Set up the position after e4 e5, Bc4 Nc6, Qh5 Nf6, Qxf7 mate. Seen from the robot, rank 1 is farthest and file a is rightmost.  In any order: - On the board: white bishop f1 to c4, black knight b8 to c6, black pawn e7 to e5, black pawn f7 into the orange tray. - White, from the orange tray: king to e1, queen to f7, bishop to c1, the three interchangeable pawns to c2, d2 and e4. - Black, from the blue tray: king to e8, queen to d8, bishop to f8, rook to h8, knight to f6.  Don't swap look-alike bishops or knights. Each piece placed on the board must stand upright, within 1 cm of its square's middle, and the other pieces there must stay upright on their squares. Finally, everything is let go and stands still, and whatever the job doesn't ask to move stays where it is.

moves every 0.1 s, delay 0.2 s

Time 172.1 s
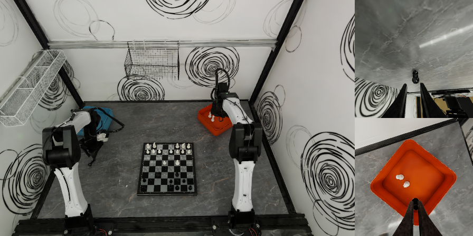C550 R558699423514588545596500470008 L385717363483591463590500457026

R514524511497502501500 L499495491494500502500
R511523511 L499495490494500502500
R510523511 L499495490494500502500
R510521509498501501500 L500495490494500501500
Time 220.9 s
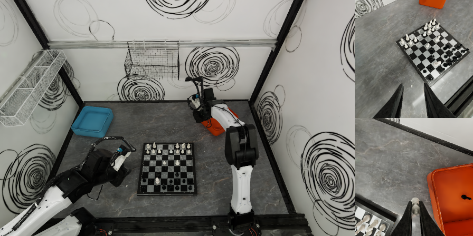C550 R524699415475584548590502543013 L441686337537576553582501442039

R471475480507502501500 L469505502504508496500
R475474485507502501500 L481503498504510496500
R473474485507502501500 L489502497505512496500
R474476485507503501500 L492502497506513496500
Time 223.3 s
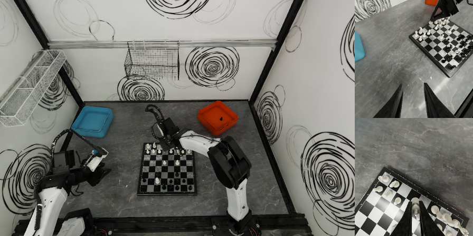C550 R482707381470582548585501552013 L419693340544571554578500437039

R495500502504503501500 L506495500504502497500
R496500503504503501500 L506495500504502497500
R497498504503503501500 L505495501504502497500
R497496505503503501500 L505495501504502497500
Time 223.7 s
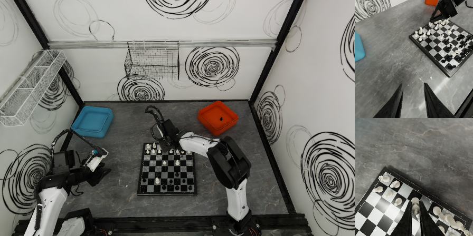C550 R482709380469582548585501552013 L419693340544571554577500437039

R498496504503503500500 L505495501504502497500
R498496504503503500500 L505494501504503497500
R498497504502503500500 L505495501504503497500
R498496504502503500500 L506494501504503497500
R498496504502503500500 L505494501504502497500
R498496504502503500500 L505494501504502497500
R498496504503503500500 L505494501504502497500
R498496504503503500500 L505494501504503497500
R497497503502503500500 L505494501504503497500
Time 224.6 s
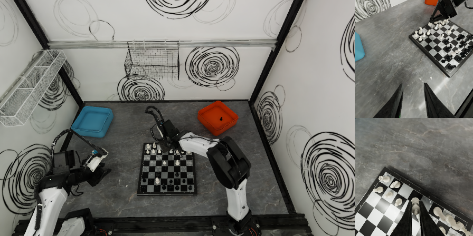C550 R482709380469582549585501552013 L419693340544571554577500437039

R497497503502502500500 L505495501503502498500
R497497503 L504495500503502498500
R498496503 L504495501503502498500
R498496504 L503496501503501498500
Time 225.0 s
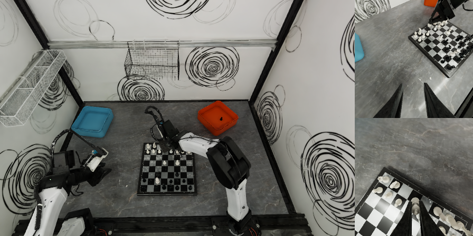C550 R482709380470582549586500551013 L420693340545571554577500436039

R498496504 L504496500503502498500
R497496504 L504496500503502498500
R498496504 L504496500503502498500
R497496504 L504497500503502498500
R497495504 L504497500503502498500
R497495504 L504497500502502498500
R498495504 L504496501502502498500
R498495504 L504496501503502498500
R497495504 L504495501503501498500
R497500505 L504495501503501498500
R496504506 L503496500503502498500
R495505506 L503496500502501498500
R496506505502502501500 L503496500503502498500
R497504504503502501500 L504496500502502498500
R498504503503502501500 L504496500502502498500
R499507502 L503496500503501498500
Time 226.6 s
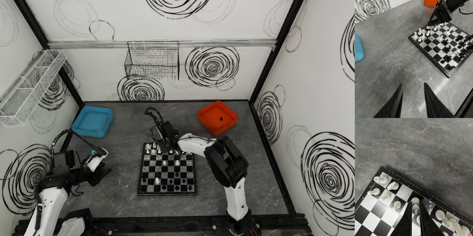C550 R481712381470582549586500551013 L420693340546570555577500436039

R499507502 L503495500503501499500
R499504502 L504496500503502499500
R498501502 L503497500502502498500
R498499502 L503497500
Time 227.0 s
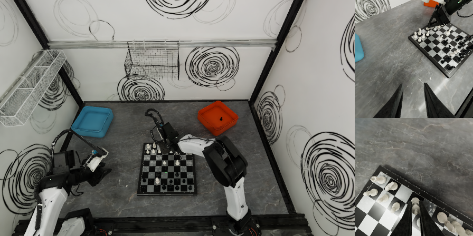C550 R481714381470581550586501551013 L420693340546570555577500436039

R499500502 L503497500502501498500
L503496500503501499500
L503496500502502499500
L503497500502502499500
L503497500
L503496500503501499500
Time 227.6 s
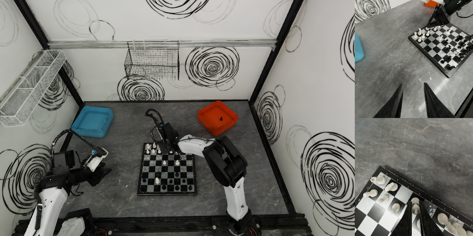C550 R481714381470581550586501551013 L420693340546570555577500436040

L503496500503501498500
L503497500
L503497500
L503497500502502499500
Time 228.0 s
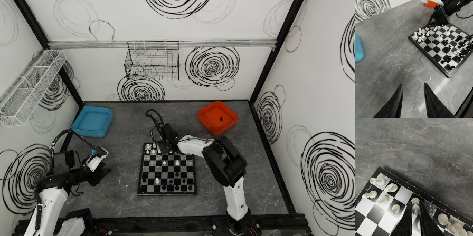C550 R481714381470581551587500550013 L420693340546570555577500436040

L503496500502502499500
L503496500502502499500
L503496500503501498500
L503495500503501498500
L503496500502501498500
L503497501502502499500
L503496501502502499500
L503496500503502499500
L503495500503501499500
L503495500503501499500
L503496501502501498500
L502497501
R500500500500500500514 L503496501502501499500
R500500500500500500513 L503495500503502499500
R500500500500500500508 L503495501503501499500
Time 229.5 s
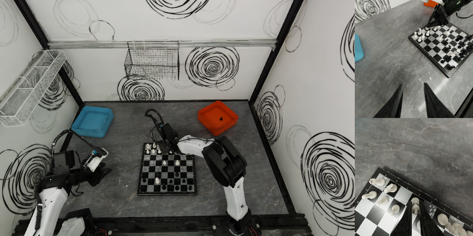C550 R481714382471580552587500550015 L420693340546570554577500436040

L502496501503501499500
L503496501503501499500
L502496501502501499500
R500492500 L502496501
R500484500 L502496501
R500474500 L502495501503501499500
R499462500 L502495501503501499500
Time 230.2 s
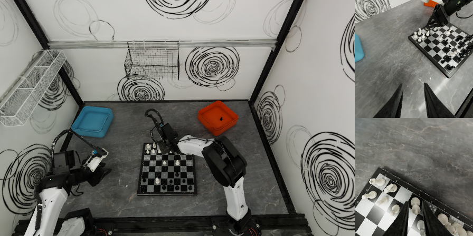C550 R481714381471581551587500550025 L420693340546570555577500436040

R501443500502499502515 L503495500503501499500
R504429497503499502515 L503496500503501499500
R515431488504497503508 L503496500502501499500
R525440481504496503500 L502497501
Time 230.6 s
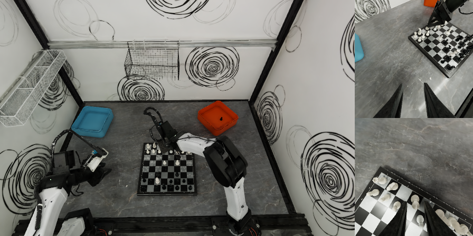C550 R481709381472582550587499550036 L420693340546570555577500436040

R533456473503495502500 L502497501
R528475478501495500500 L502496501
R528483478501495500500 L502495501503501499500
R529485477502494501500 L502495501503501499500
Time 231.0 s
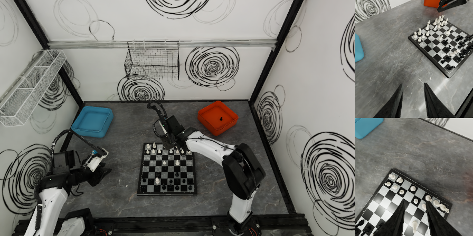C550 R487693376469579553586500551040 L420693340546570555577500436040

R535483471503493502500 L502495501503501499500
R525478481504494503500 L503496500503501499500
R522478482505493504500 L503496501503501499500
R524484479504492504500 L502497501
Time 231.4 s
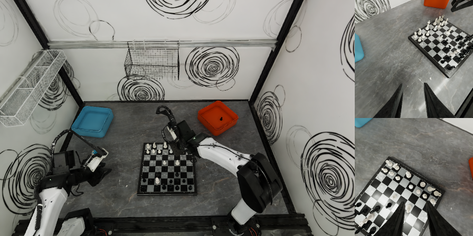C550 R497693368468580551584499554040 L420693340546570555577500436040

R532490471503492503500 L502498500
R523487480504493503500 L502498500
R521486480505492503500 L503498500
R523491477504491503500 L503498500
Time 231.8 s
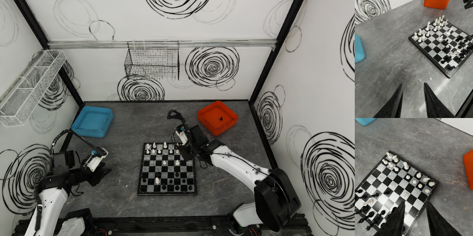C550 R506691361464578552582500557040 L420692340545570555577500436040

R532495470503491503500 L503498500
R522492477503492503500 L502498500
R520493476503491503500 L502498500
R522498474503491502500 L502499500
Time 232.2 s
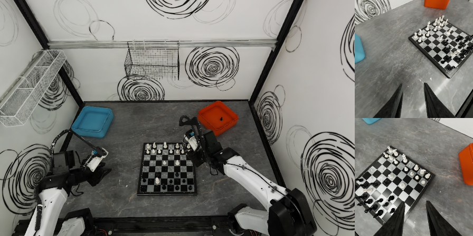C550 R515690355460575553580500560040 L420692340545570555577500436040

R527503469502491502500 L502499500
R520499475502492502500 L502499500
R513499478501491502500 L503499500
R510502480500491502500 L503499500
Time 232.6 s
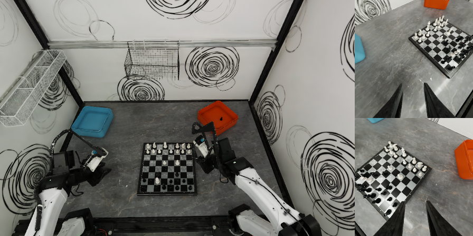C550 R524690349457573554578499563040 L420692340545570555577501436040

R512505479500492501500 L502499500
R509503480501492502500 L502499500
R506501483501492502500 L502499499
R502499486500493502500 L502499499
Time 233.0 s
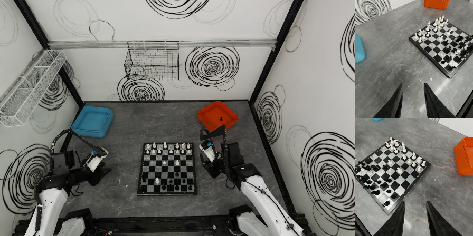C550 R529691345455572553576499565040 L420692340545570556577501436040

R501501488500494502500 L503499499
R500502488500494502500 L503499499
R502503488500495502500 L502499499
R502503489500495502500 L502499500
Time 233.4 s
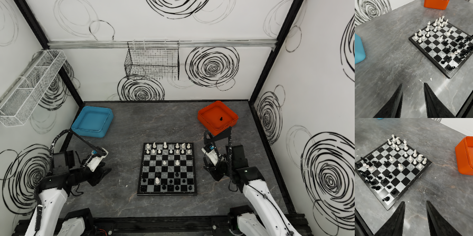C550 R532692342453571552574499568040 L420692340545570556577501436040

R501502490500495502500 L502499499
R499501491500495502500 L503499499
R497499492500496502500 L502499500
R497497493500496502500 L502499499
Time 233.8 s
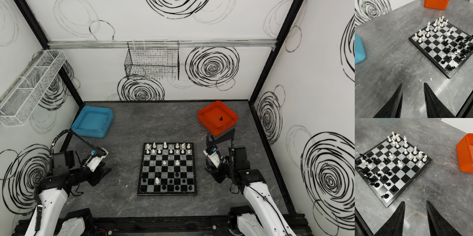C550 R533694341452571552573499568040 L420692340545569556577501436040

R497497494500497502500 L502499500
R497497494500497502500 L503499499
R497497494500497502500 L503499499
R497497494500497502500 L502499499
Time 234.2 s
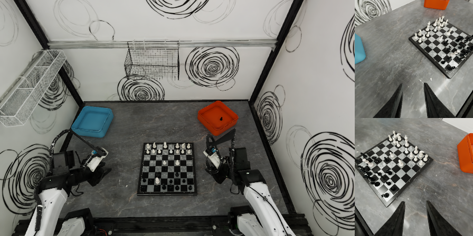C550 R533694341452571551572499569040 L420692340545569556577501436040

R497497494500497502500 L502499500
R497497494500497502500 L502499500
R497497494500497502500 L502499499
R498497495 L502499499
R498498497 L502499499
R499499498 L503499499
L503499499
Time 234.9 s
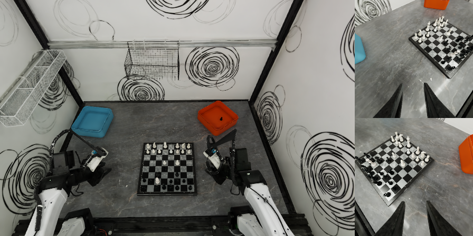C550 R533694340450571550571500570040 L420692340545569556577501436040

L503499499
L502500499
L502499500
L502499499
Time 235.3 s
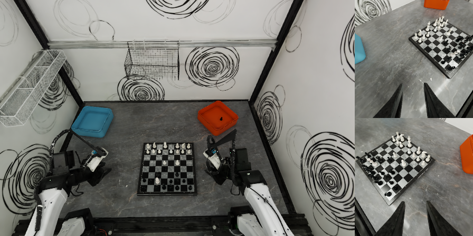C550 R533694339449571550570501571040 L420692340545569556577501436040

L502499499
L502499499
L503499499
L503499499
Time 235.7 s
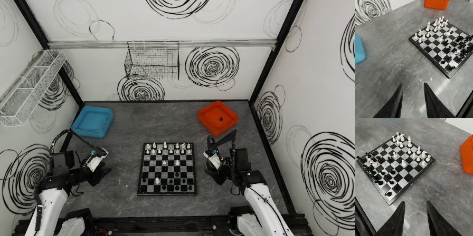C550 R532694339449571550570501571040 L420692340545569556577501436040

L502500499
L502499500
L502499500
L502499499
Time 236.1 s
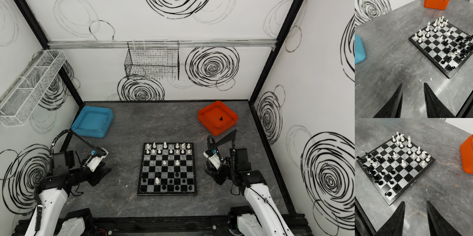C550 R532694339449571550570501571040 L420692340545569556577501436040

L502499499
L502499499
L503499499
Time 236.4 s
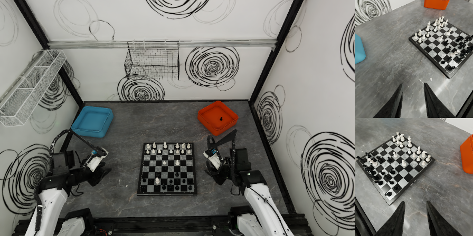C550 R532694339449571550570501571040 L420692340545569556577501436040

L503499499
L502499500
L502499500
L502499500
L502499499
L502499500
done
